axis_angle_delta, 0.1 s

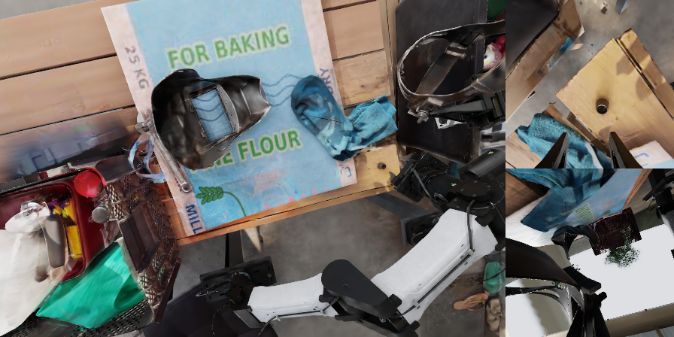R 368 -173 181, 1 95 -32, -92 13 38, 10. L 232 -165 70, 9 -14 -99, -73 67 -16, 41. Camera 432 235 623, -19 -6 -98, -23 -97 10

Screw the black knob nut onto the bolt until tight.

right position: 0.5 -0.3 0.1; rotation: 0.51 -0.67 -0.53 1.4; gripper: 0.0
left position: -0.9 0.7 -1.9; rotation: 0.80 0.43 -0.42 4.3; gripper: 4.2
